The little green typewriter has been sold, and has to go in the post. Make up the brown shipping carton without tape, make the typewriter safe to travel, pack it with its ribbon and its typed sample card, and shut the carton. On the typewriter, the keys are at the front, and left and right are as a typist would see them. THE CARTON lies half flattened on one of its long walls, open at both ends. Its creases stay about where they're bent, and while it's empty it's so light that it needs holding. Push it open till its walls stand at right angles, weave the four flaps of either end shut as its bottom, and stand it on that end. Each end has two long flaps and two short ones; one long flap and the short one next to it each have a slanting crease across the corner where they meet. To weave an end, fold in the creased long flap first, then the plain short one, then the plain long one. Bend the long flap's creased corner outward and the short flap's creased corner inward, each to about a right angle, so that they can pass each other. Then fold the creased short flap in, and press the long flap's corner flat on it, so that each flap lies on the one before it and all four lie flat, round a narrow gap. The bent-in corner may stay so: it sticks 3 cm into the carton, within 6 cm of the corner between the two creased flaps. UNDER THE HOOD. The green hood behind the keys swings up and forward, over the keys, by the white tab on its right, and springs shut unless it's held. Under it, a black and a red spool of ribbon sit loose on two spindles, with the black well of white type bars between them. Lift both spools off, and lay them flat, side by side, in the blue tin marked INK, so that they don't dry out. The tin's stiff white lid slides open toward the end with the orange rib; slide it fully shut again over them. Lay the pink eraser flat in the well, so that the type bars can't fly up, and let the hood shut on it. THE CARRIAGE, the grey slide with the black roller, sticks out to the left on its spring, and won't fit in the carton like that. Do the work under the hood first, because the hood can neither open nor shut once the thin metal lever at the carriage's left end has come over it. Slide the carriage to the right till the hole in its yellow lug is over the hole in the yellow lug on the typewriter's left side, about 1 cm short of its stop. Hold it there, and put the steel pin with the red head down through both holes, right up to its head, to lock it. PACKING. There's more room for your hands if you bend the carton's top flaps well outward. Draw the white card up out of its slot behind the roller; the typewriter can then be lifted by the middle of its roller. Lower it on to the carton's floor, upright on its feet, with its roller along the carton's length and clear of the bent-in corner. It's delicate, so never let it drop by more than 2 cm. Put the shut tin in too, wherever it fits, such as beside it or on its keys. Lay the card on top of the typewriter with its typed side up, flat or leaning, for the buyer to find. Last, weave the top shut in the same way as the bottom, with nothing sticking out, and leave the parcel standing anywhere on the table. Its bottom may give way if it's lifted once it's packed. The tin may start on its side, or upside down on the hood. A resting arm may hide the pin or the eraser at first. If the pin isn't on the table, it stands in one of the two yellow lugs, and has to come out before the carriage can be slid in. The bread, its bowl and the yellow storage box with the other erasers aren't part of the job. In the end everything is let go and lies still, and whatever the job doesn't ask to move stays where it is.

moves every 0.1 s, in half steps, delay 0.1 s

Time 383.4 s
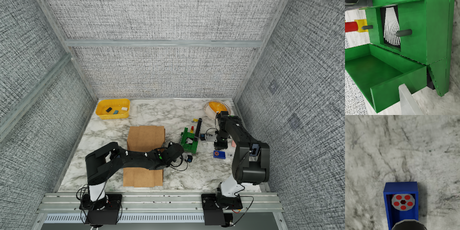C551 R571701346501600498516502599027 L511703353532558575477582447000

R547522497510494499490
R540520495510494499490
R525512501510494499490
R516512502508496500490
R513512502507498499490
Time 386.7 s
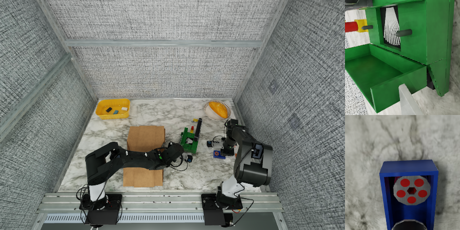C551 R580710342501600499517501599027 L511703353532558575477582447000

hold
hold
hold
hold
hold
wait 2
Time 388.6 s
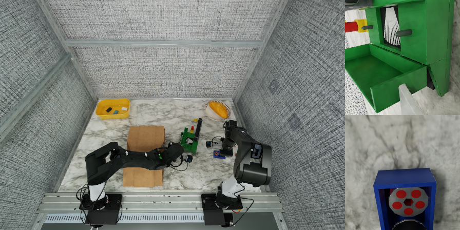C551 R579712342502600502517498599027 L511703353532558575477582447000

R500512497493500501490
R500510497
R501504499
hold
hold
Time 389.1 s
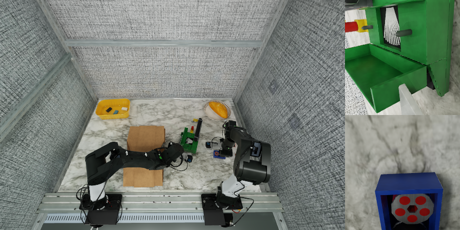C551 R579714342501600499517501599027 L511703353532558575477582447000

R501498501500500500514
R501498501500500500509
R501500501500500500506
hold
R506476497500502500500
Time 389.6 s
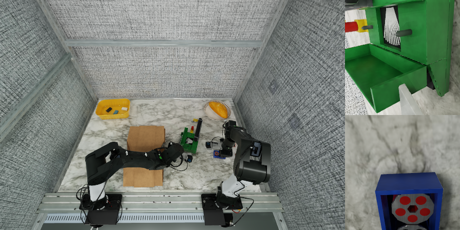C551 R579714342501600499517501599036 L511703353532558575477582447000

R510452493497504500500
R522446506500504500506
R532448519501506499506
R545460524501510499511
R550472527497510500507
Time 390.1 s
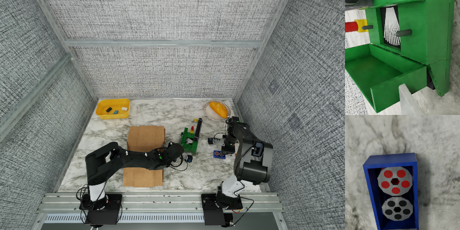C551 R583706346501600501521499598044 L511703353532558575477582447000

R557484529496512501511
R561488530494512503508
R561486533496514501511
R558486533496512501507
R539490518496508501500
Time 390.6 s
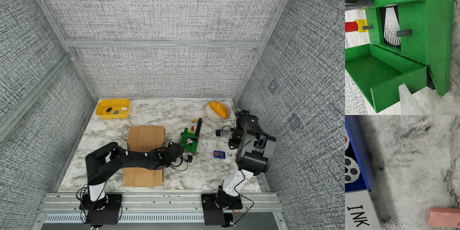C551 R595703355501600499530500595061 L511703353532558575477582447000

R534494512496508501500
R529494511496506501500
R534494515497508500500
R528496512500506500500
R521502505
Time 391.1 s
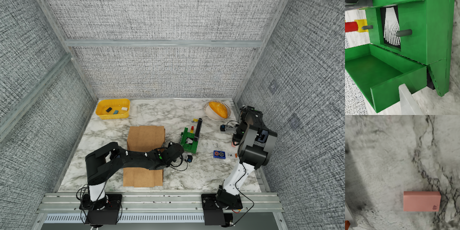C551 R602703360501600499535501594061 L511703353532558575477582447000

R516508502
R514512503499504501500
R514512506
R515510508
R517508512503502497500
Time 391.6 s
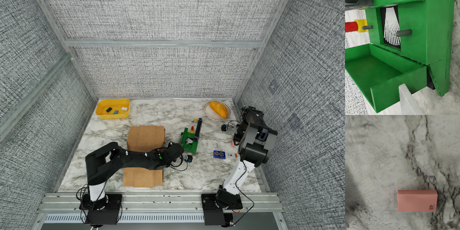C551 R603705361500600497536503593061 L511703353532558575477582447000

R515506510
R514502509
R511500506
R511498506
R510498505
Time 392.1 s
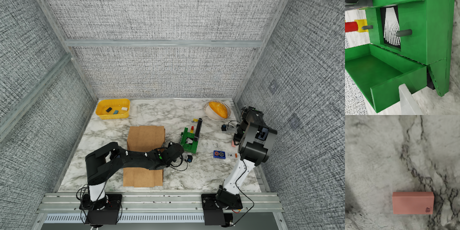C551 R604706362500600498536502593061 L511703353532558575477582447000

R511498503
R510498502
R507498502
R504500502
hold
hold
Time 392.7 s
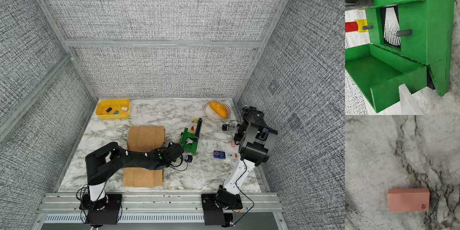C551 R605706362500600499537501593061 L511703353532558575477582447000

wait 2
R505516511506498497500
R511534523510498496500
R507556516507498496500
R497576500500498500500
R491576484494498503500
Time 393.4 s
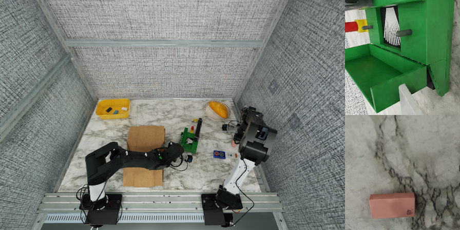C551 R606712365503600502537497593061 L511703353532558575477582447000

R488566481493498504500
R490540487
R495522491
R495510494
R495508491
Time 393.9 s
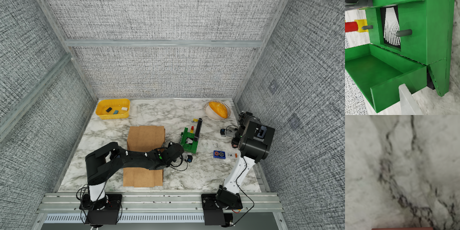C551 R606719364502600500536499593061 L511703353532558575477582447000

R493508490497498503474
R492508488497498503474
R493508490497498503486
R493508490497500503494
R493506490497500503494
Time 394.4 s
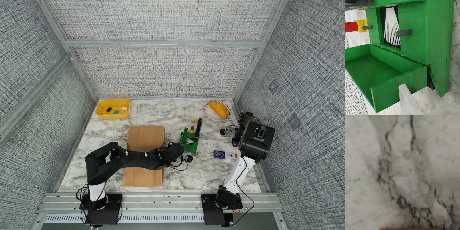C551 R606719363502600500536499593042 L511703353532558575477582447000

R493508490497500503494
R486476485494500503504
R479444481493498504500
R464426479493498504500
R454410486
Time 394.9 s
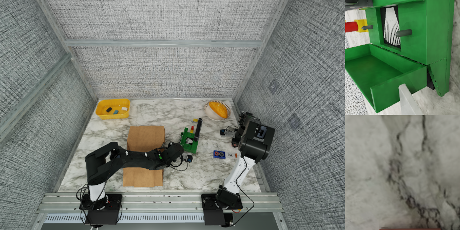C551 R604718360499600495536505593042 L511703353532558575477582447000

R432398498
R412396500506502497500
R407406494
R410418486501504499500
R417430479
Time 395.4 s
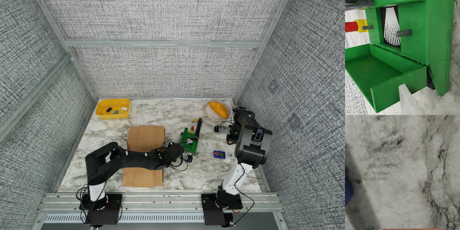C551 R589703360500600497532503595042 L511703353532558575477582447000

R444448481500506500500
R431436485503506500500
R413422489506504500500
R397418493507504499500
R397418498508504500500
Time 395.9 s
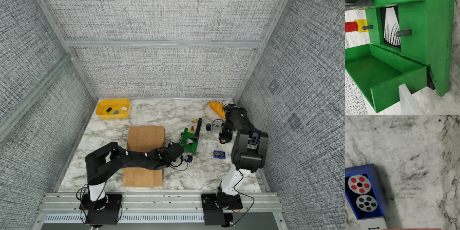C551 R573695357501600495530504595042 L511703353532558575477582447000

R411428502508508500500
R416442505506510500500
R411450507506508500500
R413456510504506502500
R415462512504508502500
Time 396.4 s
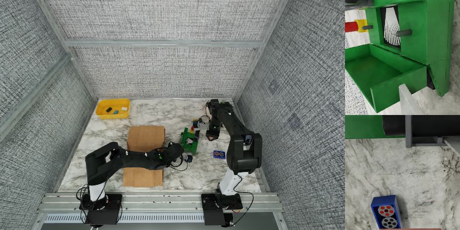C551 R555688358501600498528502596042 L511703353532558575477582447000

R415470514503508500500
R420476515501508501500
R419482525506506503500
R420488532510506505500
R427492533513504505500
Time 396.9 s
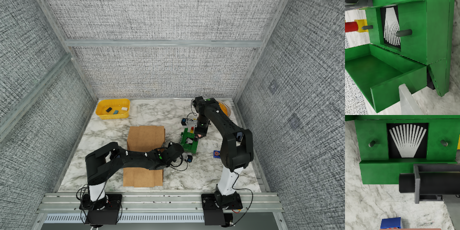C551 R540686361501600498527502596042 L511703353532558575477582447000

R433514533513502505500
R441536534511502506500
R457528530510502505500
R468542525508504503500
R475548523510504505500
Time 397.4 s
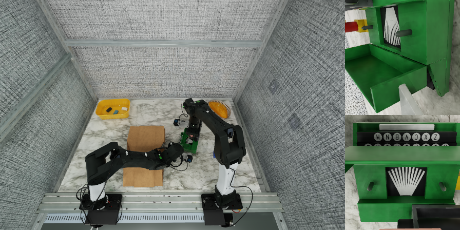C551 R531693364501600500526500597042 L511703353532558575477582447000

R478538521510502505500
R480540519507502504500
R481534521508502503500
R483534516507502504500
R484526512506502503500
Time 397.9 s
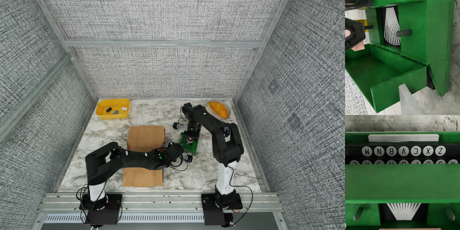C551 R531703364500600500527500596042 L511703353532558575477582447000

R486518511506502503500
R486514508
R489512505504502502500
R489512502501502501500
R490510504
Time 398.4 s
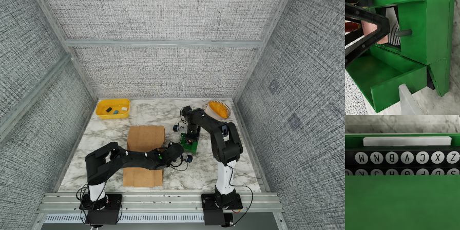C551 R531708364501600499527501596042 L511703353532558575477582447000

R490510501
R492512500500502500500
R490506504
R491502503
R491498503
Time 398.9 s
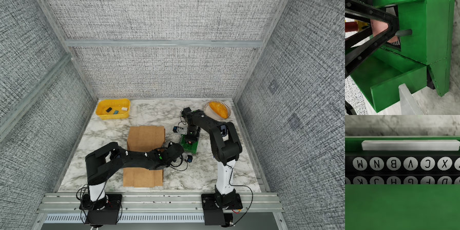C551 R531710364501600499527501596042 L511703353532558575477582447000

R494496503
R494496503
R494496503
R494496503
R494496503
R494496503
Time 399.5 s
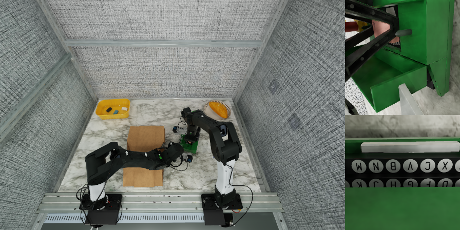C551 R531710364501600499528501596042 L511703353532558575477582447000

R494496503
R496494501
R497496503
R499496501
hold
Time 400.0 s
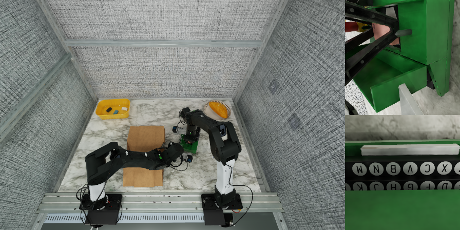C551 R530710364501600499528501596042 L511703353532558575477582447000

hold
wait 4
R499498501501500501514
R499498501501500501507
hold
hold
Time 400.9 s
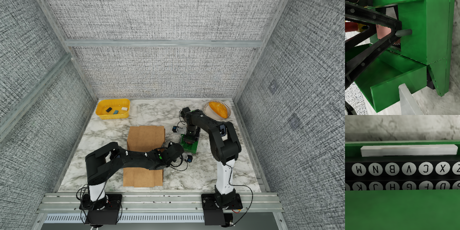C551 R530710364501600499528501596049 L511703353532558575477582447000

R507460487496500498500
R514420474492502497500
R519384479497510500500
R526362487503518503500
R535378481507528504500
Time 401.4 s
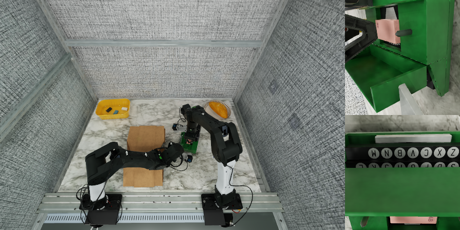C551 R530697363501600498529501596049 L511703353532558575477582447000

R545406474505536506500
R557442473505544506489
R563460482510550507489
R570480481510554507486
R576490481511554509492
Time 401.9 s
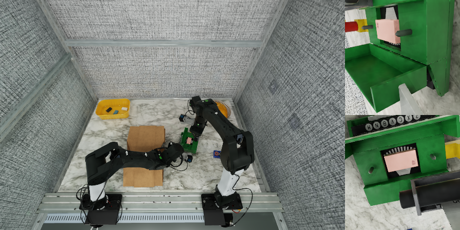C551 R540684360497600505552497585035 L511703353532558575477582447000

R578498484513554507494
R578502487514554509500
R580504485515554508500
R583508483515554508500
R558504492514538506500
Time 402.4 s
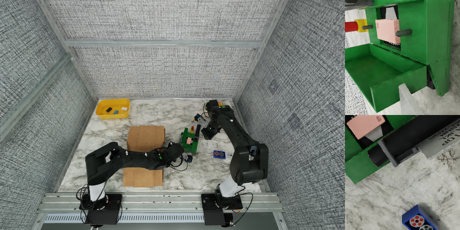C551 R556685355496599511578497563030 L511703353532558575477582447000

R557506490514538506500
R563510488514538506500
R553510486513534505500
R563510482511536503500
R564510481513538505500
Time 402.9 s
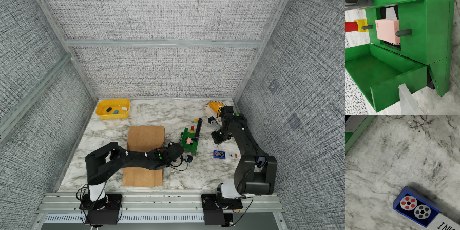C551 R568687350496599516590497543030 L511703353532558575477582447000

R557512482511532503500
R566514479511536503500
R566516479513538502500
R557516482511532503500
R566516479513536502500
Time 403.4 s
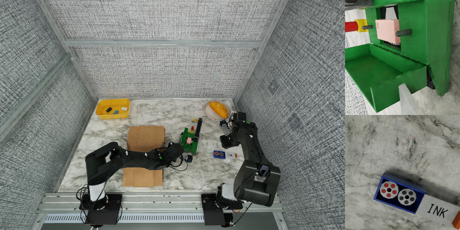C551 R581690344498598519598498521030 L511703353532558575477582447000

R567514481513536502500
R561514481511532500500
R558514483511530500500
R550516489511526500500
R548516487508526500500
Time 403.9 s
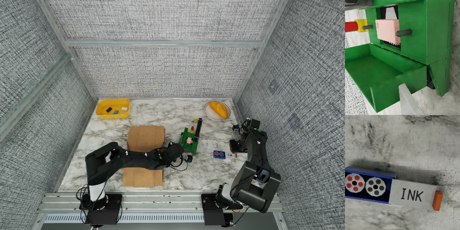C551 R592693339500597523600500500030 L511703353532558575477582447000

R538512491508520500500
R528514495507516499500
R521520496504512499500
R516522496503510500500
R516522496503508500500
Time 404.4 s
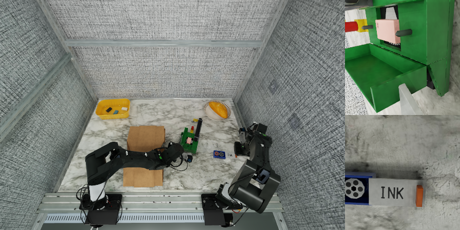C551 R597696337501597524600501492030 L511703353532558575477582447000

R516524496501508499500
R516526496500508500500
R516526496500508500500
R514520498500508500500
R511514498501506499500
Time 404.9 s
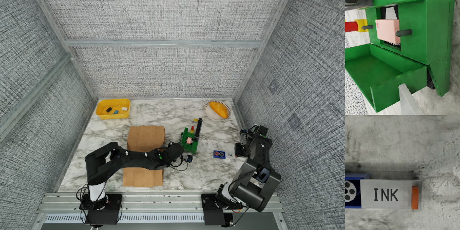C551 R598699336501597524599501489030 L511703353532558575477582447000

R508510500
R507510499
R506510497
R506510497
R506508497
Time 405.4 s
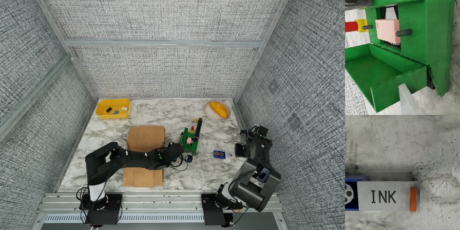C551 R599699336502597524599501488030 L511703353532558575477582447000

R506504500
R506502500
hold
hold
hold
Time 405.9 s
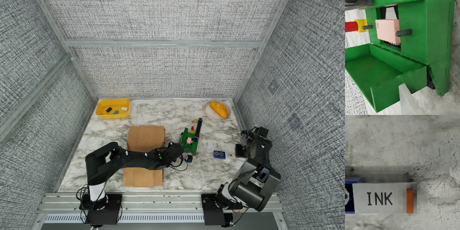C551 R599700336503597525599501487030 L511703353532558575477582447000

hold
R508512514503500497500 L503502494500496503500
R515522530507500493500 L505502487498492504500
R512544533506498495500 L516496485498488504500
R508556529504498496500 L523490487498486504500
R500556517500498497500 L527492491498482504500
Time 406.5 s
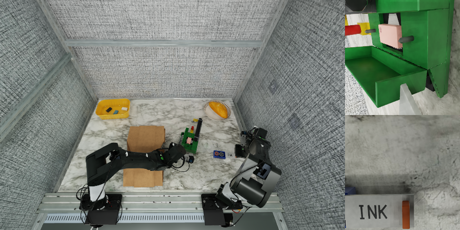C551 R601706338503597526599501486030 L514700351531557576478582447000

R493552510497496500500 L524500491498480507500
R498528507499498499500 L521510491498480507500
R504512507 L521516491501478507500
R505500509 L520522492501480507500
R503498506 L524524494500480506500
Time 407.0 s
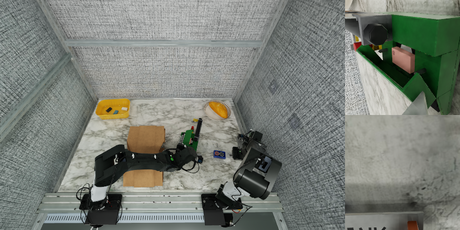C551 R600713339502597524599502486030 L523698348526558578483582445000

R501500504500500497469 L521528494500480506500
R501500501499500499469 L521532496503478506500
R501510501499500499488 L519534493497474500500
R501522501499500499494 L516534491495472494500
R501522501499500499494 L513524490489466483500
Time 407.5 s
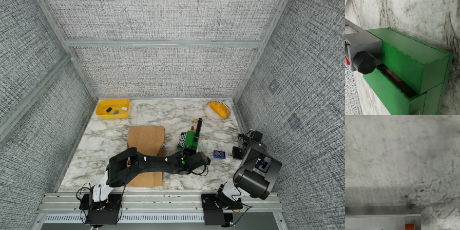C551 R600713339502597525599501486006 L531703345519560578489580441000

R501520501499500499494 L513514490487464474500
R498516504500500497494 L506508495484460468500
R493512507 L499508499483458467500
R481510509503504497494 L493512501480456467500
R470508512504506496494 L491516503480456467500
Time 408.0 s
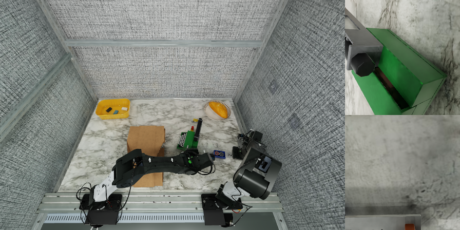C551 R599713339501597525599502486006 L534702344515563576519574435000

R454510513503506494494 L490518504478456465500
R446510515502506496494 L489518505478458465500
R439510517502506496494 L490518504478458465500
R434512515501508499494 L491516508478456465500
R436514514503506500494 L493514507478456465500
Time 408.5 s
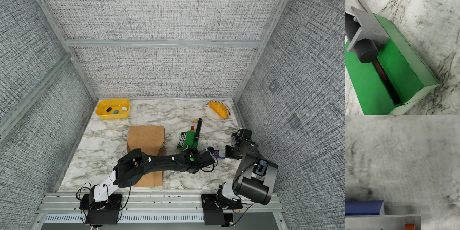C551 R588712341504597525599500486006 L533702343513569572550558435000

R437514512501504501494 L494516505478456465500
R454494513503500500494 L493516504478458465500
R468476516503496500494 L494514503478458465500
R483488500497498500494 L496510501478458465514
R493500493496502501494 L499502501478458463508
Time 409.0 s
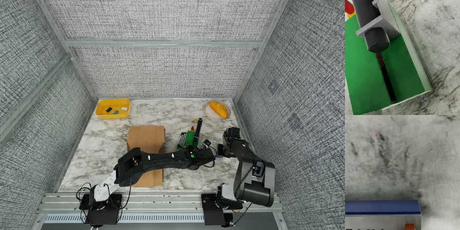C551 R579712343503597526599501487006 L534701342514574566576535445002

R497500497497502500520 L500496503478458463512
R496498496497500500520 L498492504480458461500
R489476483491500503516 L498490507480458461513
R485454470486500502500 L500492506480458461509
R484424483487502501500 L501500513485468470515
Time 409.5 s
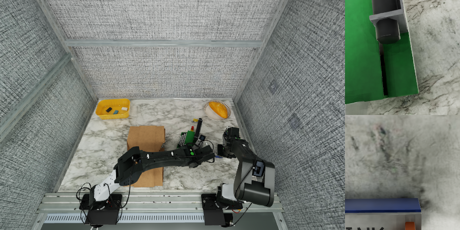C551 R579712340502598521599502485025 L534702342516578560592510463022

R484402504493504501500 L502504520489476480510
R491424508 L502502520495486489506
R488430511496504498500 L501502516497490494500
R484434512494504497500 L498504510
R484432518497504497500 L497506506
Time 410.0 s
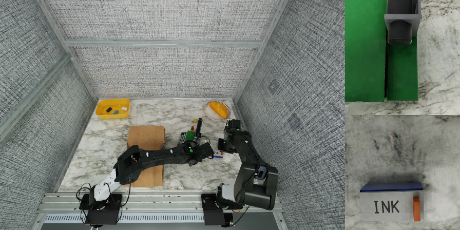C551 R576698343501598520599502483025 L535701343517580558596500471032

R483430535 L497508506
R482434536499506496500 L497508506
R484448529497504497500 L497508506
R482448531499504496500 L497508506
R479450531499506496500 L497506506
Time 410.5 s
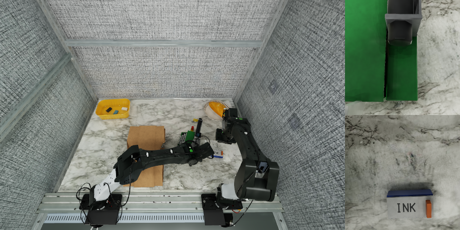C551 R573686352502597522598502482025 L535701343517580558596499472032

R469448540497506497500 L497506506
R463448546499508496500 L497506506
R462454547499510496500 L497506506
R458460545499510496500 L496504504
R453468547499510496500
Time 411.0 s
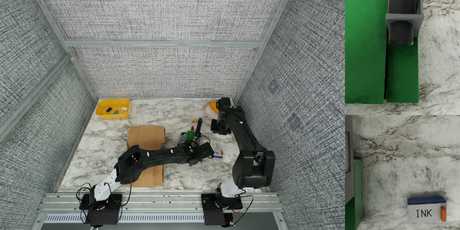C551 R565678362503598522598502479025 L534702344517580558596500473032

R451472547502510496500
R448480544502510496500
R449486542503508494500
R448494544504510496500
R446502545507510496500
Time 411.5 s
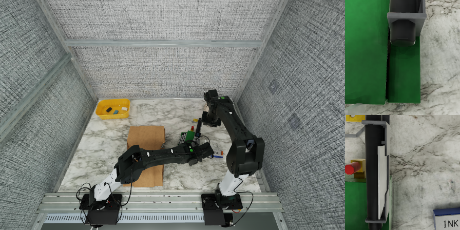C551 R554676372503597523597502476025 L534703344516580558596500473032

R444516545509510497500
R439524546509510497500
R456516541511508498500
R461518540511508498500
R466518534511506498500
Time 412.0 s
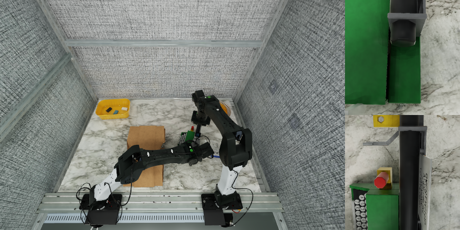C551 R543682378504597523596503473025 L534702344516580558596500473032

R465524533510504496500
R470524526509502497500
R480524519504502496500
R491524511
R494526505500500494500
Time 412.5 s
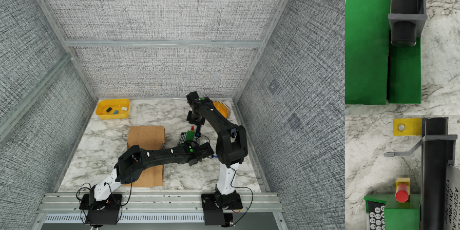C551 R538687381504597526596504471025 L534702344516580558596500473032

R494526503499498493500
R493522504499498493500
R493522504499498493500
R496522501499498493500
R497520500499498493500
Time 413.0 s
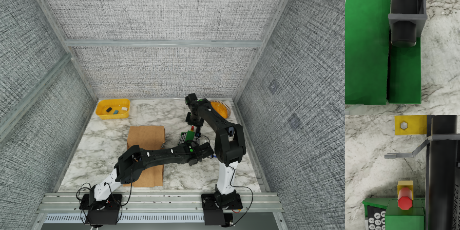C551 R537691382504597524596503472025 L534702344516580558596500473032

R497514500500498494500
R497510503
R499506501
R499504501
R499506501
